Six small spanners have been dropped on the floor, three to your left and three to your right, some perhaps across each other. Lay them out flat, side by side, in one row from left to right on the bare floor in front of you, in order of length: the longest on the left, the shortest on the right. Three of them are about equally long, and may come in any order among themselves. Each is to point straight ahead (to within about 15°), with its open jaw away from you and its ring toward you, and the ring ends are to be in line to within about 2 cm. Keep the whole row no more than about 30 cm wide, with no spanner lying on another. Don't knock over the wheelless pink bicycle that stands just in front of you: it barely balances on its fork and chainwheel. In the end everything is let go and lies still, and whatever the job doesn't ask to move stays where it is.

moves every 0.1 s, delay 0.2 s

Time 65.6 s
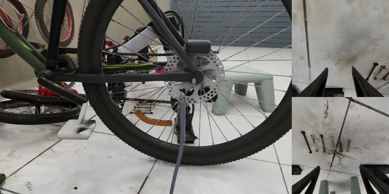C519 R497585575501600502504498600092 L471605502502600500504500600055

hold
hold
hold
hold
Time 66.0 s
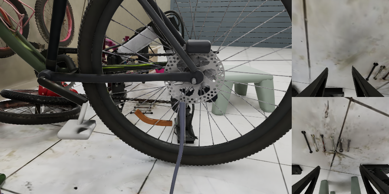C519 R497585575501600502504498600092 L471605502502600500504500600055

hold
hold
hold
hold
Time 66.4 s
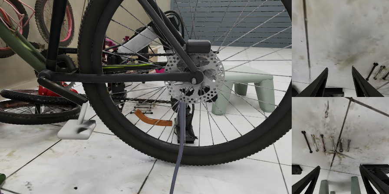C519 R497585575501600502504498600092 L471605502502600500504500600055

hold
hold
hold
hold
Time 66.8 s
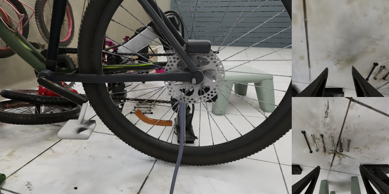C519 R497585575501600502504498600092 L471605502502600500504500600055

done
